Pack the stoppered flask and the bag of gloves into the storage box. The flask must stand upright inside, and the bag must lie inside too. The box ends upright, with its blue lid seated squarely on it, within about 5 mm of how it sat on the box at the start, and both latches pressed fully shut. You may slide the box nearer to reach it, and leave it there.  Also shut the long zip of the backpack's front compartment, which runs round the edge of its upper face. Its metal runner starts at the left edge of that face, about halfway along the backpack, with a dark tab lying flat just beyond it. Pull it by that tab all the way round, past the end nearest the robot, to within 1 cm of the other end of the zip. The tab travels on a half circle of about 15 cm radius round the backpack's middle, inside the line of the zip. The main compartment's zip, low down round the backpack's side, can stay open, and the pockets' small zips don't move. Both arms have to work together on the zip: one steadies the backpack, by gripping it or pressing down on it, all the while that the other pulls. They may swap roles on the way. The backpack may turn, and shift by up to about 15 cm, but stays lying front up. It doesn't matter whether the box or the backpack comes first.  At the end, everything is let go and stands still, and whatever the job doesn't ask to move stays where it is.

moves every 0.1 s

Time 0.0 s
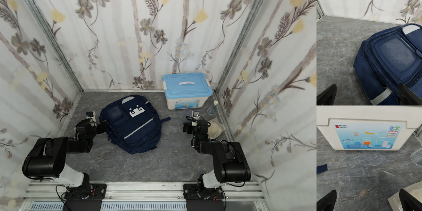C550 R554704383500544590600494503096 L401707383501544590599489505096

R494498497498501502500 L500495500497502501500
R488496493495502503500 L500490500493504502500
R478492487491505506500 L500478501488507505500
R471486484488508508500 L500466502485511507500
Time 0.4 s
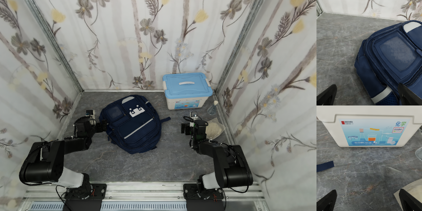C550 R548704380498549587600497504096 L400703384502549587600491503096

R469484483486511510500 L503467499480514508500
R471489479483513510500 L505478491475515509500
R474496475479514510500 L512494485471517509492
R475498472478515509500 L516501482470517508492
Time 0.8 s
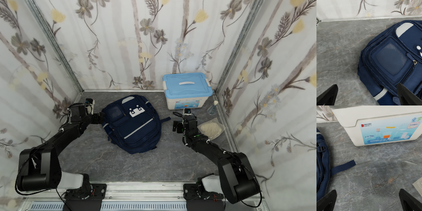C550 R534697376496559580600508498096 L401690387506563578600500492091

R476497471478516509500 L521506483471518508486
R476496470479516509500 L525511484471518508490
R476497470479516508490 L529512484472519508485
R476500470479516508490 L527509484473519508489
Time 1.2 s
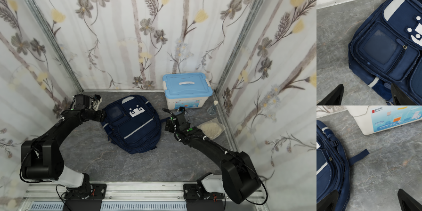C550 R522693370496572569598518487089 L408690386512580558597503475072

R475503470478515507486 L525506486474518509484
R475504469478515507491 L523504486475517509489
R474503470479515507483 L523504485475517509484
R473503470479515507487 L521505483475517510489
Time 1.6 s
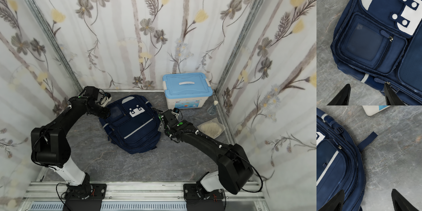C550 R511692363495583555594523474069 L416690387514591538591504458051

R471504469479514508478 L517504483477519510489
R470505469479513509484 L513504483480521510495
R469506468479513509475 L507503482485524509500
R468506468478513509482 L503503483488526508500
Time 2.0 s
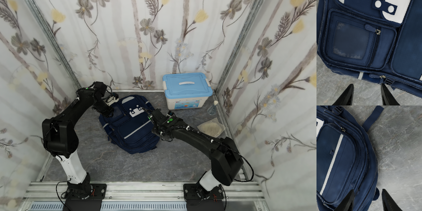C550 R499693356490591541588527460039 L421691386512597521580503441044

R469506470479512508473 L501502485491526507500
R473505472481511507482 L501501489493525505500
R479504475484509505491 L502501491494522504500
R483503478486508504482 L502501492495519503500
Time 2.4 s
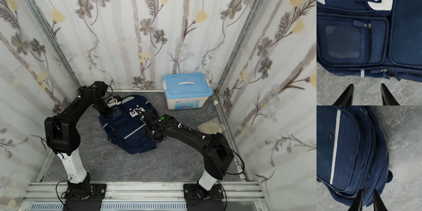C550 R489694350484595528581528448011 L421691385511598515566504425044

R487502482488506503482 L502500493496517503500
R489502484490505502495 L503500493496514502500
R491502486491504501500 L503500494496512502500
R492502487493504500500 L503500495496510502500
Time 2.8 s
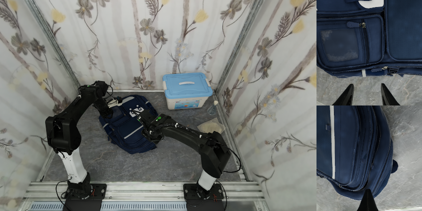C550 R484694347481596521577528443000 L421691385511599513556505418044

R493501489493503499500 L502501494496509502500
R494501489494503499500 L502501494497508501500
R496501490494502499500 L501501494497507501500
R499501491495502498500 L502501494496514502500
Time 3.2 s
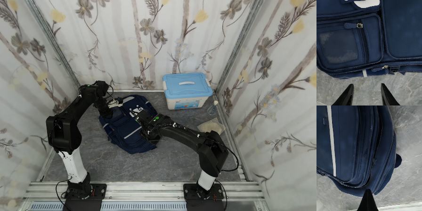C550 R482694346479596518575527440000 L421691385510599512551505414044

R501501493496501498500 L502501494496520503500
R502501494497501497500 L502501494496525504500
R502501494497500497500 L502501494496528504500
R503501494498500497500 L501501493496530504500
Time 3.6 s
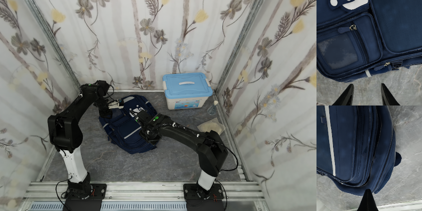C550 R482694345480596517575526439000 L422691385510599510531506405044

R502501495498500498500 L501501493496530504500
R502501497 L501501492495531505500
R502500499 L501501492495531505500
L502501492495531505500
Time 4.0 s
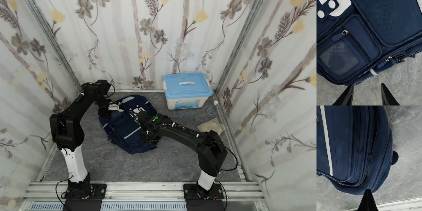C550 R482695344481597515575524439000 L422691386508599507504507400044

L501501491495531504500
L500501491495531504500
L500501491495531504500
L501501491494531505500
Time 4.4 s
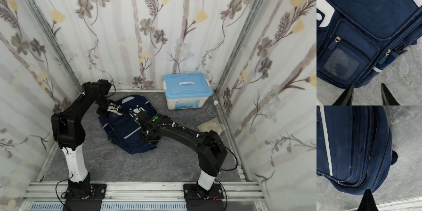C550 R482695344481597515575524439000 L422691386505600505476506403044

L501502491494531505500
L501502490494531505500
L500502489494530505500
L500501490494522503500
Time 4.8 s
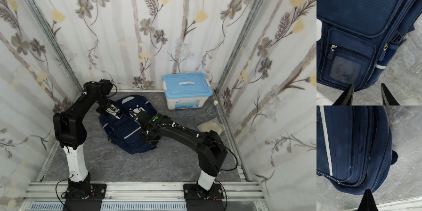C550 R482695344481597515575524439000 L422691386502600503451504413044

L500501491495514502500
L500501491495508501500
L500501491495505501500
L500501490494503501500
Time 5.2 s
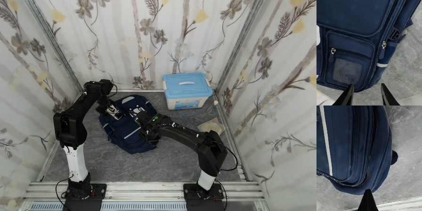C550 R482695344481597515575524439000 L422691386501600503444503417044

L500501490494503501500
L501501492495502501500
L501501494497501500500
L501501496
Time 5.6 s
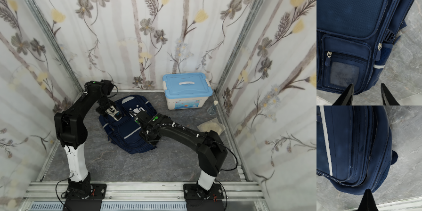C550 R482695344481597515575524439000 L422692384500600499442500418044

hold
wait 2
R501507500
R501514499
R503526498
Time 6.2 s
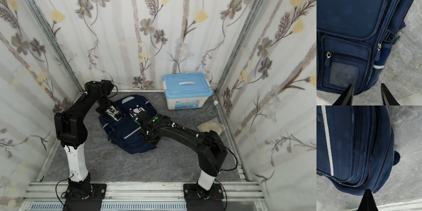C550 R482696345480597516575525439000 L422692384500600499442499418044

R505533497
R505530497
R502525499
R500522500
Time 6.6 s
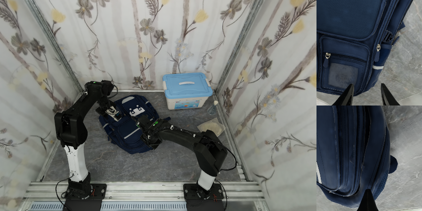C550 R483704343481597515575524439000 L422692383500600498442499418044

R500521500
R501517499
R502514499 L501498501
R503514498 L500498501
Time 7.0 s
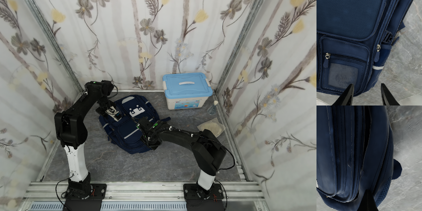C550 R482707344480597516575526439000 L422692383501600498442499418044

R503516497 L500498501
R504517496
R504518497
R505517496498500497500
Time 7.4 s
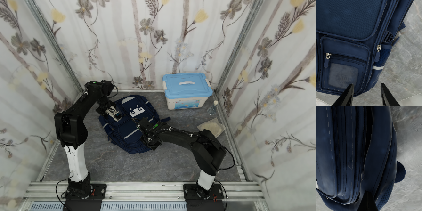C550 R482708345479596517574527439000 L422692383501600498442499418044

R506516495498500497500
R507515494497500496500
R508515494497500496500
R509515494497500496500
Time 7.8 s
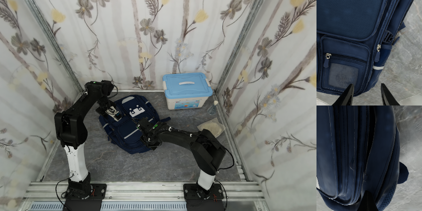C550 R481709345478596518574528439000 L422692383501600498442499418044

R508515494497500496500
R508514494497500496500
R509513493497500495500
R509513493497500495500
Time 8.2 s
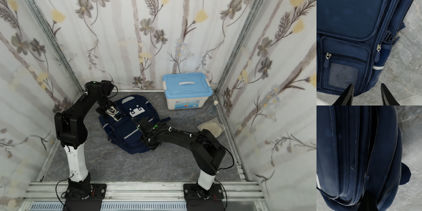C550 R481709345477596518574529439000 L422692383501600498442499418044

R510513493497500495500
R510513494497500495500
R510512494496500495500
R510512494496500495500
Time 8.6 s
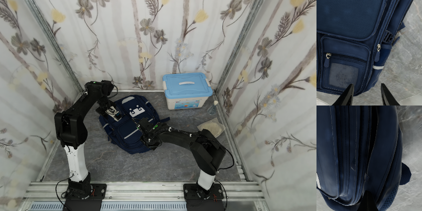C550 R481709345477596519574530440000 L422692383501600498442499418044

R510512493496500495500
R509512492496500495500
R509512492496500495500
R509512493496500495500
R509512493496500495500
R509512493496500495500
R509512492496500495500 L498509497500500500495
R509512492496500495500 L495518494500501500495
R509512493496500495500 L492532489499501500493
R509512493496500495500 L491540488
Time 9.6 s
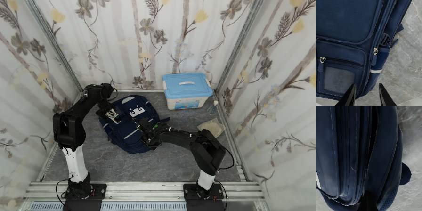C550 R481709345477595519574530440000 L422697380501600497442498419036

R509512493496500495500 L491538492
R509512493496500495500 L493533498
R509512492496500495500 L496527502503502500500
R509512492496500495500 L497521503503502500500
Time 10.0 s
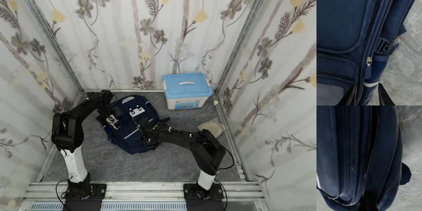C550 R481709345477595519574530440000 L420706378501600497442498419035

R509512492496500495500 L498520502
R509512493496500495500 L498518502
R510512493496500495500 L497517500
R509512493496500495500 L497514498
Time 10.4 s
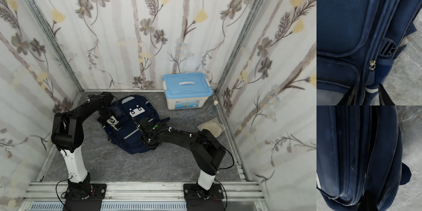C550 R481709345477595519574530440000 L420710379501600500441501419035

R509512492496500495500 L497515497
R509512492496500495500 L497516496
R509512493496500495500 L497518496
R509512493496500495500 L497519495497500501500
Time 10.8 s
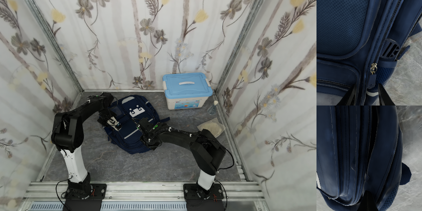C550 R481709345477595519574530440000 L420712379501600501441502419035

R509512493496500495500 L497517495497500501500
R509512493496500495500 L497516495496500501500
R509512493496500495500 L497514495496500501500
R509512493496500495500 L497514494496500501495
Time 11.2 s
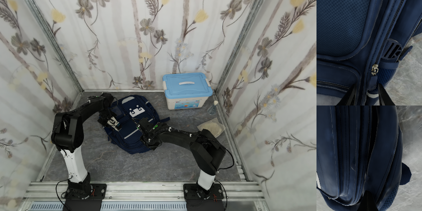C550 R481709345477595519574530440000 L420712380501600502441503419034

R509512492496500495500 L497514494496500501495
R509512492496500495500 L497514494496500501490
R509512493496500495500 L497513494496500501490
R509512493496500495500 L497511496496500501490
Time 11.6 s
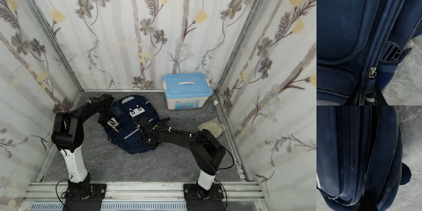C550 R481709345477595519574530440000 L420714379501600501441501419022

R509512493496500495500 L498507497497500501490
R509511492496500495500 L499505498498501501490
R509510492497500495500 L500503500499501500492
R509508493497500495500 L500501500500501500493
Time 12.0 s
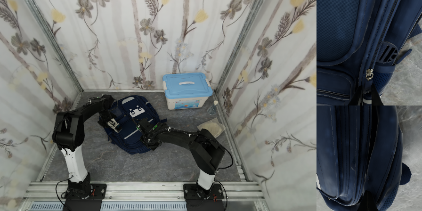C550 R481710345477596518574529439000 L419715378501600498441499419014

R510507493497500495500 L500500500500500500495
R510507494497500495500 L500500500500500500495
R510507494497500495500 L500500500500500500505
R510507494497500495500
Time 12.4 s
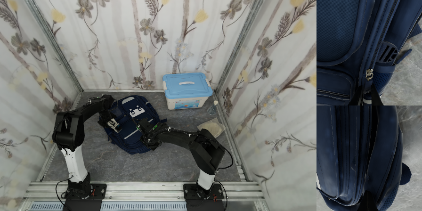C550 R481710345477596518574529439000 L419715378501600498441499419014

R510507494497500495500
R510507494497500495500
R510507493497500495500
R510507493497500495500
R510507493497500495500
R510507494497500495500
R510507494497500495500
R510507494497500495500
R510507493497500495500
R510507493497500495500
R510507494497500495500
R510507494497500495500 L501498499
R510507494497500495500 L501496498
R510507493497500495500 L503492495500501500500
R510507493497500495500 L505488493
R510507493497500495500 L507486489
R510507494497500495500 L508483486500498500500
R510507494497500495500 L512482482500494500500
R510507494497500495500 L514481479500491500500
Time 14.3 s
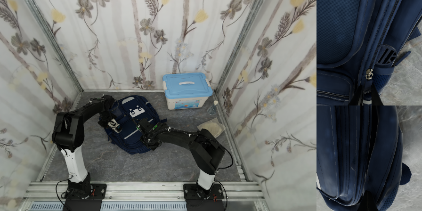C550 R481710345477596518574529439000 L420715377499600499443499418014

R510507494497500495500 L517480478500488499500
R510507493497500495500 L518480478500487498500
R510507493497500495500 L520480478500486497500
R510507494497500495500 L521480479500485496500
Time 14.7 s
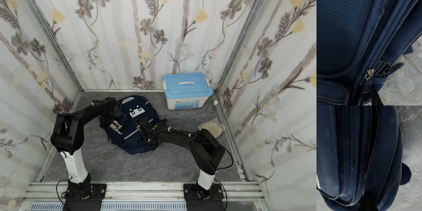C550 R481710345477596518574529439000 L422715373497600499452497413014

R510507494497500495500 L522480480500485497500
R510507494497500495500 L522480481500484497500
R510507493497500495500 L522480482500484497500
R510507493497500495500 L521480485500485496500
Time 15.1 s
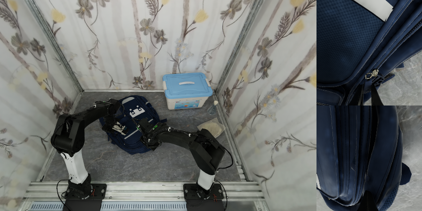C550 R481710345477596518574529439000 L426715368495600496466495406013

R510507494497500495500 L519480487501486496500
R510507494497500495500 L516480491501490496500
R510507494497500495500 L515480492502490496500
R510507493497500495500 L515480492502490495500
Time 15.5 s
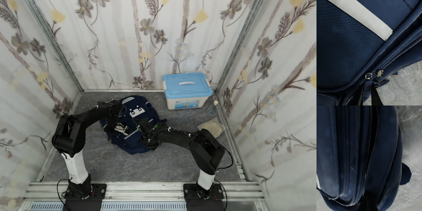C550 R481710345477596518574529439000 L428715366494600494474493404013

R510507493497500495500 L516481492502489496500
R510507493497500495500 L516481492502489495500
R510507494497500495500 L513481494502491495500
R510507494497500495500 L511481496502494495500
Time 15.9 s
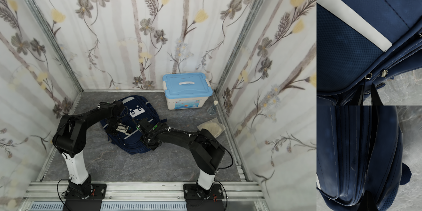C550 R481710345477596518574529439000 L430715365494600493480492402013

R510507494497500495500 L510481497503495495500
R510507493497500495500 L509481498503496495500
R510507494497500495500 L508481498503496495500
R510507494497500495500 L508481498503497495500
